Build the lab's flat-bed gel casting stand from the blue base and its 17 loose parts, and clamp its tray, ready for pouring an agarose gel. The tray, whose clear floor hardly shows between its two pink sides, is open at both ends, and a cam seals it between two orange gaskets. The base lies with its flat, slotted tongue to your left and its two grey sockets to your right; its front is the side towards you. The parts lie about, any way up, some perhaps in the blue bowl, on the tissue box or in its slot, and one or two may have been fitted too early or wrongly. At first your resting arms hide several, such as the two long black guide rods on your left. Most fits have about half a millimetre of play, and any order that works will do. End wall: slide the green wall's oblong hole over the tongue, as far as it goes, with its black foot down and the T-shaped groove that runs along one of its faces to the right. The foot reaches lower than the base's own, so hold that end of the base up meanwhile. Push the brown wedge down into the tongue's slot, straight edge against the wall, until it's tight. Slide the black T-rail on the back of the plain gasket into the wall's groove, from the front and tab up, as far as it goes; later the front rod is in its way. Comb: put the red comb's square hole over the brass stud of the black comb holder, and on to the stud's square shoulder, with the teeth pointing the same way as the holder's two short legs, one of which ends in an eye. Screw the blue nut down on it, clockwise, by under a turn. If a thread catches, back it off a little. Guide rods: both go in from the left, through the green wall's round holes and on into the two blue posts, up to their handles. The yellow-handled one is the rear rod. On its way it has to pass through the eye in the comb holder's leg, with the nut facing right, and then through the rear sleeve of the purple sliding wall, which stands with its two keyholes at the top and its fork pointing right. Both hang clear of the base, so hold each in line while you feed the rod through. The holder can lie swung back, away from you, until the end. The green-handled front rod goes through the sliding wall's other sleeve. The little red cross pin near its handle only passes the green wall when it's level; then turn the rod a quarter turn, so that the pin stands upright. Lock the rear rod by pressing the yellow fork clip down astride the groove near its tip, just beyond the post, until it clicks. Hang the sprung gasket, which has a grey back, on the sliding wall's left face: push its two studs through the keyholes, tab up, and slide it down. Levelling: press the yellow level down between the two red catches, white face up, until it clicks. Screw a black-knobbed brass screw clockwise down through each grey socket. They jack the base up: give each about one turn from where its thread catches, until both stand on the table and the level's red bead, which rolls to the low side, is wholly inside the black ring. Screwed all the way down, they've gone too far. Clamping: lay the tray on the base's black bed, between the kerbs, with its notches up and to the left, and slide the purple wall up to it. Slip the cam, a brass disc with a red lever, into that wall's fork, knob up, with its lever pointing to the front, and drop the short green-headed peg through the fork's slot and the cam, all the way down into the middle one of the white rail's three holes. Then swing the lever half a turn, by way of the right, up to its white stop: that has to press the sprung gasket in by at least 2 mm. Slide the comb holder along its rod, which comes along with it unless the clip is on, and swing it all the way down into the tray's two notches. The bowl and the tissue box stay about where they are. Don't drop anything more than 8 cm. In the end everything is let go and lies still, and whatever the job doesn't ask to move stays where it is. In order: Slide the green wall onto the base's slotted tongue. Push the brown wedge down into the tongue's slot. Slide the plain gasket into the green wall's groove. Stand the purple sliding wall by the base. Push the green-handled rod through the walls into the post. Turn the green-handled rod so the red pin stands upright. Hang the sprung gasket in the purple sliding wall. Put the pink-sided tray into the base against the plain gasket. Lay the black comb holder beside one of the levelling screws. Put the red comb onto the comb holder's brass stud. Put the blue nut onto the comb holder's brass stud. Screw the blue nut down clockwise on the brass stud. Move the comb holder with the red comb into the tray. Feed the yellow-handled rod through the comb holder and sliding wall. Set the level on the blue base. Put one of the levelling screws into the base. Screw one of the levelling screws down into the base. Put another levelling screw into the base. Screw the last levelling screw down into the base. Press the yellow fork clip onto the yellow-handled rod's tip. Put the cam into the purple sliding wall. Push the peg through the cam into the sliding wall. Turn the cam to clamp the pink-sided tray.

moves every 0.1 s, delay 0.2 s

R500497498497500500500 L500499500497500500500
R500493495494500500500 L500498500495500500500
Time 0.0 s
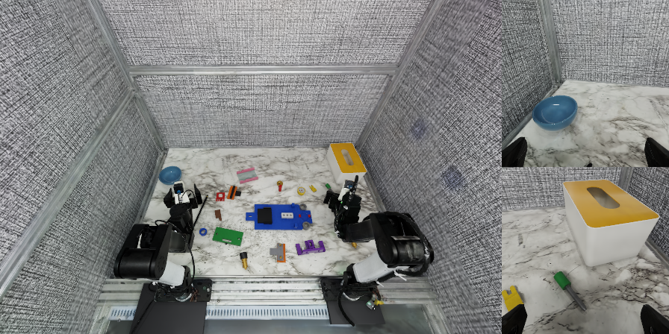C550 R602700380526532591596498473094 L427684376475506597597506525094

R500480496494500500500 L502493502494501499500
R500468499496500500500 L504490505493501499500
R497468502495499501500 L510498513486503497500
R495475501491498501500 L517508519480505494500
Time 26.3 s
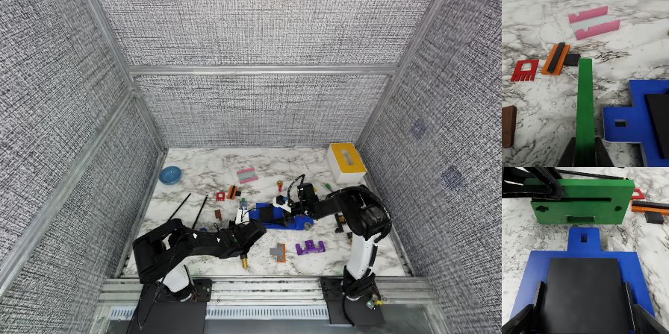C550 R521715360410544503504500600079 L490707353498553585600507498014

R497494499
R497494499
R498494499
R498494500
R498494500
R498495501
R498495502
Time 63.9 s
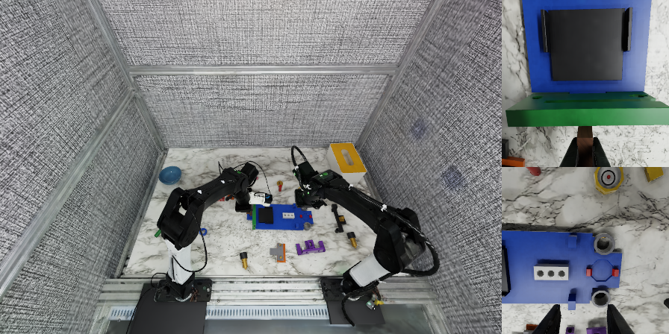C550 R555693360500597525600500500039 L497706359521598500496501400010

L501504496
L501505497
L500506497
L500506497
L500506497
L500506497
L500506497
L500506497
L500506497
L500506497
L500506497
L500506497
L500506497
L500506497
L500506497
L500506497
L500506497
L500506497
L500506497
L500503498
L500499500
L500500499
L502501500
L503501499
L503501498
L503501498
L503501497
L503501497
L503501496
L503502496
L503502495
L503503495
L502503495
L501504496
L501505497
L501505497
L500506497
L500506497
L500506497
L500506497
L500506497
L500506497
L500506497
L500506497
L500506497
L500506497
L500506497
L500506497
L500506497
L500506497
L500506497
L500506497
L500500498499500500490
L501493500
L501493500
L502493501
L502493501
L502493501
L502494501
L502494501
L502496501
L501497501
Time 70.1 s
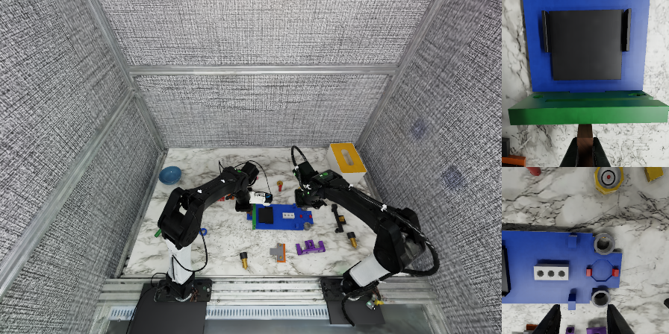C550 R555693360500597525600500500039 L497705359520598499496500400010

L501498501
hold
hold
L500499498
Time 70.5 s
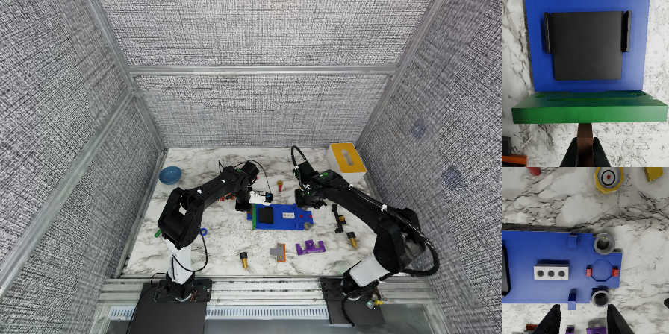C550 R555693360500597525600500500039 L497705359520598500496500400010

L500499496
L500500496
L500500496
L500500496
L500500496
L500500496
L500498497
L501496499
L501496501
L500497501
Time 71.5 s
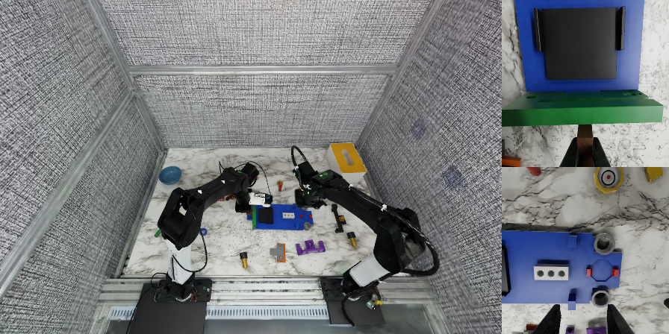C550 R555693360500597525600500500039 L497705358520598498495499400010

L500500500
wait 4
L500500501
L499501502
L499501502
L499501502
L500501502
L499501502
L499502501
L500503500
L500504499
L499505499
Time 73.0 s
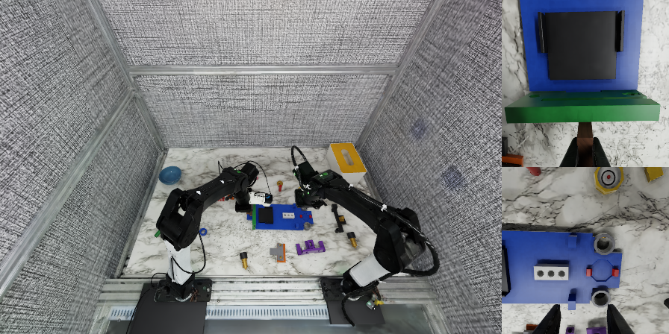C550 R555693360500597525600500500039 L497705358521598499496500400010

L499505499
L499505500
L499505500
L499506500
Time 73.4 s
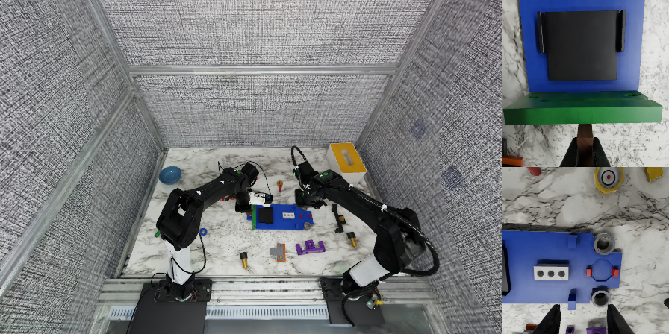C550 R555693360500597525600500500039 L497705358521598500496501400010

L499507500
L499507500
L499508499
L499508499
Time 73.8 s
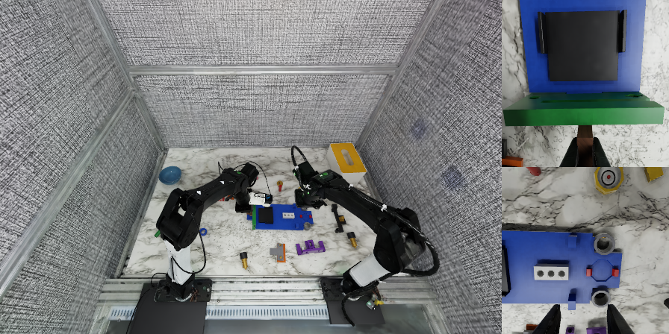C550 R555693360500597525600500500039 L497706358521598500496501400010

L499507499
L499506500
L499505499
L499505499
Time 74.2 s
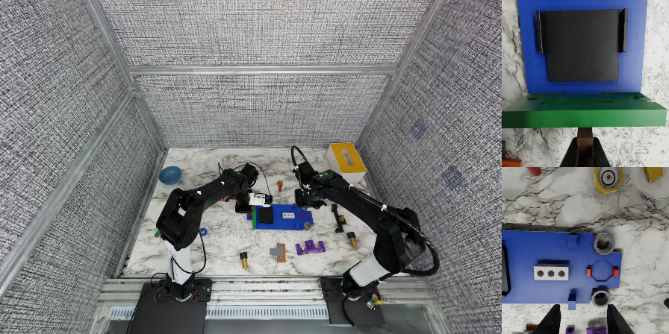C550 R555693360500597525600500500039 L497707358521598500496501400010

L499505499
L499505499
L499504499
L499504499
L499504499
L500504499
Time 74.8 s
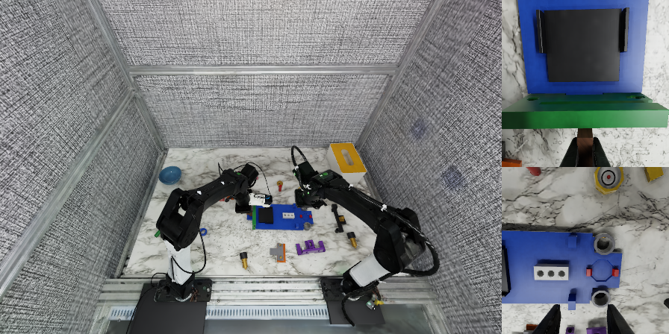C550 R555693360500597525600500500039 L497707358521598500496501400010

L499503499
L499502499
hold
hold
hold
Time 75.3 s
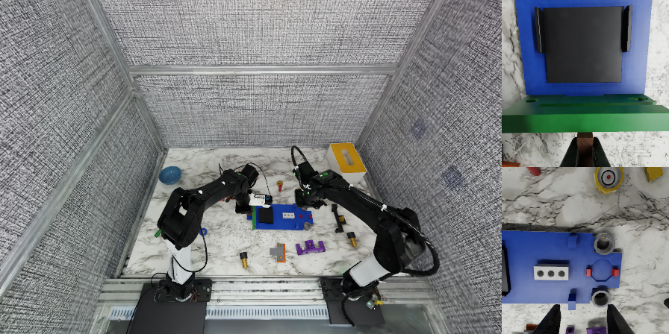C550 R555693360500597525600500500039 L497708358521598500496501400010

L499502499
L499506499499500501490
L498508498
L498509498498500502490
L496510497498499502490
L495511496497499503490
L494513495497499504490
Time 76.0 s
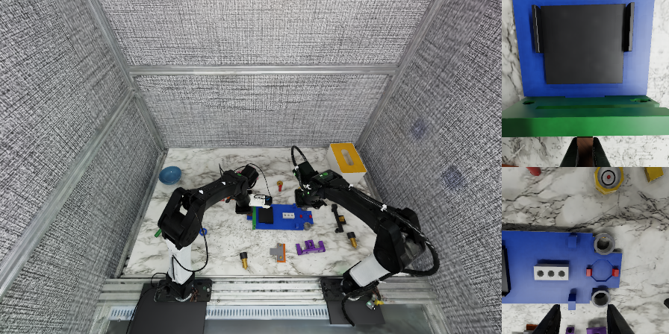C550 R555693360500597525600500500039 L497709358521598500496501400010

L494513494496500504490
L493512494497499504490
L493512494497499504490
L493512494497499504490
